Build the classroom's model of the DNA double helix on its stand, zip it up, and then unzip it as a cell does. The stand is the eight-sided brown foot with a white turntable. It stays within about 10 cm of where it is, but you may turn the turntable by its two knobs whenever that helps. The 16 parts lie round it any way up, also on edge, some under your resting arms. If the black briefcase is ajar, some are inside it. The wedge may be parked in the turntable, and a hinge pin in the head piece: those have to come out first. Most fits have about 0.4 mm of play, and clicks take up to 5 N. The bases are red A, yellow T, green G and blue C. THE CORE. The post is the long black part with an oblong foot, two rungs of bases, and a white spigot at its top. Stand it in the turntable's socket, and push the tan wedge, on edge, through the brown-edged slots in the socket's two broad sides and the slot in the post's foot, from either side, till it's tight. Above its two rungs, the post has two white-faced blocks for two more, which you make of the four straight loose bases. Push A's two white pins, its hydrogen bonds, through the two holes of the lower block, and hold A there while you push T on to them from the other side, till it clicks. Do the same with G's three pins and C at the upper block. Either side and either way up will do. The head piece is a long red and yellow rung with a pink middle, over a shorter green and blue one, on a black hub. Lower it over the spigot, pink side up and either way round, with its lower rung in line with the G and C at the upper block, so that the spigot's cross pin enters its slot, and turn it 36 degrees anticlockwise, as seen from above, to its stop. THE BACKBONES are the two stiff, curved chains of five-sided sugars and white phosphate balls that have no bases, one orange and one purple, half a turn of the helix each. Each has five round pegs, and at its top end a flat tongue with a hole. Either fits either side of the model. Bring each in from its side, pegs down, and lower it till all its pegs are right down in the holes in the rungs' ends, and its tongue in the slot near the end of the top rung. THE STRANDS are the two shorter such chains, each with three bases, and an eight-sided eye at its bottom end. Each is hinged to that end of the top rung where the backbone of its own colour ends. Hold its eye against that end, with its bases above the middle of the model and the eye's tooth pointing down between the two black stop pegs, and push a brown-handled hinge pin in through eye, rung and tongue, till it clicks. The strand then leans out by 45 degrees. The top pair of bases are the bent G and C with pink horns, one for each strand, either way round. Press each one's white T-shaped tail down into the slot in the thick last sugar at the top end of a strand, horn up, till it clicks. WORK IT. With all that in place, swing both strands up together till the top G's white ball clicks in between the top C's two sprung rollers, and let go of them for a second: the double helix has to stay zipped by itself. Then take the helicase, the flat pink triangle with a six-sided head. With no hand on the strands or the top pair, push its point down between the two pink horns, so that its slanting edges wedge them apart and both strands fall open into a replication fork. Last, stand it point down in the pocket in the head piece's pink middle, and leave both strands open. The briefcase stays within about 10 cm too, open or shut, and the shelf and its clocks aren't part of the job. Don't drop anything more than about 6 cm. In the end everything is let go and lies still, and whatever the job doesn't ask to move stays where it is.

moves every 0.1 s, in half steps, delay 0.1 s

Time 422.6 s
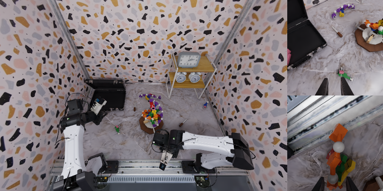C551 R542699300505600504412502547029 L445661348544565562581501441020

R508526503
R510524503
R508520503
R505514505
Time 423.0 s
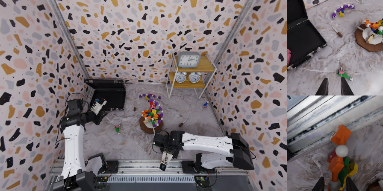C551 R543701300505600504412503547029 L445661348544565562581501441020

R503512505
R503512505
R505512505
R505510505
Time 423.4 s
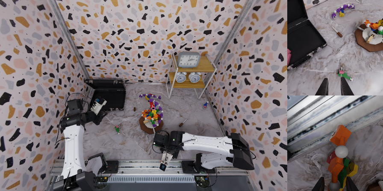C551 R543702300505600504412502547029 L445661348544565562581501441020

R506508503
R502504502
hold
hold
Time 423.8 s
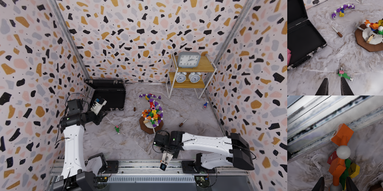C551 R544703300505600504412502547029 L445661348544565562581501441020

hold
hold
hold
R500500500500500498470
R500500500500500498470
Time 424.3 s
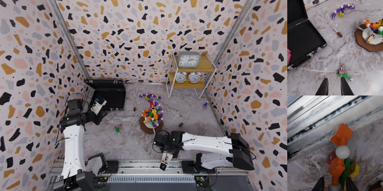C551 R543703300505600504412502547016 L445661348544565562581501441020

R500500500500500498485
R500500500500500498485
R500500500500500498485
R508484497499500494490
R517470494497500492490
R513456496497500493490
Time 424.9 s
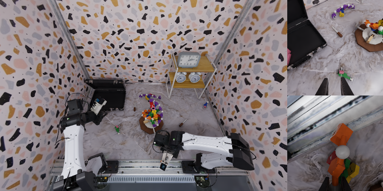C551 R544702300506600504412504547016 L445661348544565562581501441020

R502448500500500498490
R496446501502500502490
R493444503
R498460502
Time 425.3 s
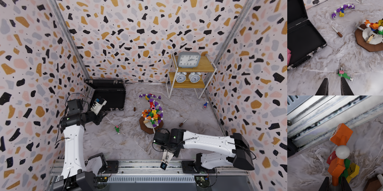C551 R543695300506600504412504547016 L445661348544565562581501441020

R502474500
R506488499
R504490499
R502490500
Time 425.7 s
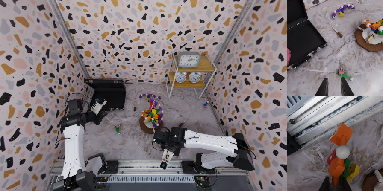C551 R543693300506600503412504547016 L445661348544565562581501441020

R500490502
R500490502
R498492502
R500494502
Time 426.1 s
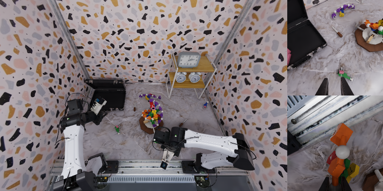C551 R543692300507600503412504547016 L445661348544565562581501441020

hold
hold
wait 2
R461494502495524523490
R424490507491546545490
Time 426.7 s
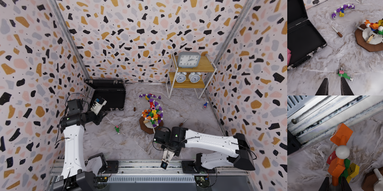C551 R543692300506600503412504548016 L445661348544565562581501441020

R400478518487560563490
R392468523484566568490
R397460528480564570490
R401454528478560568490
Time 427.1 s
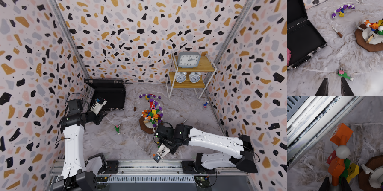C551 R533688303481598502430485569016 L445661348544565562581501441020

R406446533474556569490
R408440535474554569490
R418436535474548567490 L528462532510494473500
R424432534474542565490 L555424565522488449500
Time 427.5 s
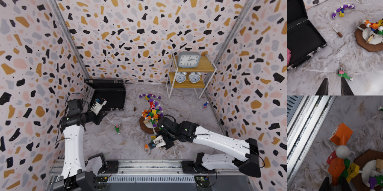C551 R523680309454589503459476588016 L445661348544564563581501442020

R430422534474538567490 L588406565524494431500
R430414536474534569490 L606398552521502424500
R434394537471532577490 L609396526515512425500
R438374539470530585490 L610396510511520427500
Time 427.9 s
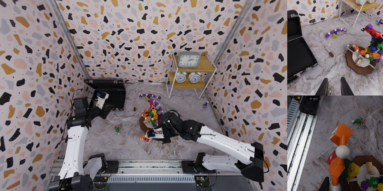C551 R515669315430571506489481597016 L459650356561542567579480442020

R450354539469526588490 L607402489504526432500
R460340537471520591490 L605406475499530435500
R478332527473512591490 L601408460495534439500
R493330519475506589490 L594410449492538442500
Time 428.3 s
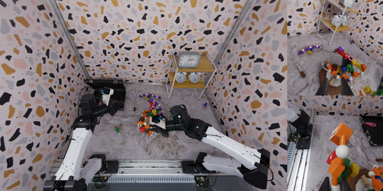C551 R511651322410543512512496599016 L476640353579521557560457432020

R511336508482498584490 L586416438489542448500
R524342501487494577490 L579420429487544452500
R531364494495492566490 L570432421486544458500
R536382489498492554490 L563440416485544463500
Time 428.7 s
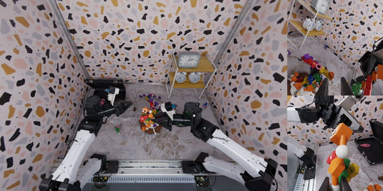C551 R515633325402515514516511598016 L488632345591506540536441427020

R530408486502492543490 L552450421488540472500
R526426486505492535490 L545458428489536476500
R516450488506492525490 L533466440490530482500
R507468493508494517490 L524474449492524487500
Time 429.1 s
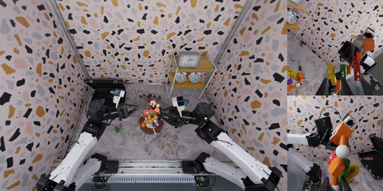C551 R520621324401497513512516598016 L497626333598495520512432428020

R503478494508496513490 L513478467495514491500
R501482496509496509490 L505484480499508494500
R500486498509498509490 L501488490
R500486500509498509490 L501492494
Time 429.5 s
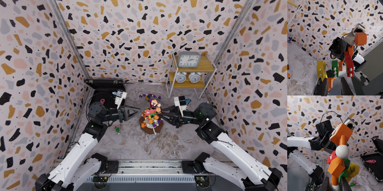C551 R520620323401495511510517598016 L499624329599492513504429429020

R502486500509500507490 L501494496
R502484500509500507490 L501496496
R500486500507500505490 L501496496
R500492500505500505490 L500496498
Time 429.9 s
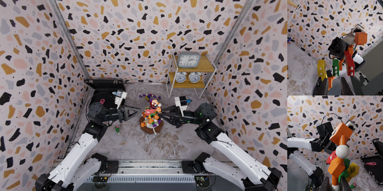C551 R520619323401492510509515598016 L499624329599491513503429429020

L500498498
hold
hold
hold
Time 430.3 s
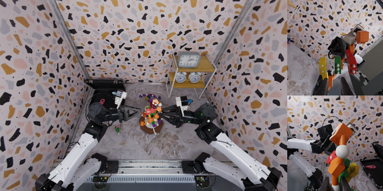C551 R520618323401490510508513599016 L499623328599490512502430429020

hold
L513500506500496502500
L524500514500492502500
L522500515500492502500
L519494519502490502500
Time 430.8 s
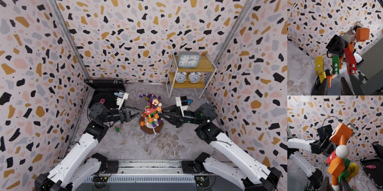C551 R520618323401490510508513599016 L502624327599491511501429429020

L518488515504492501500
L521482509506494501500
L519482509504496501500
L515484510504494501500
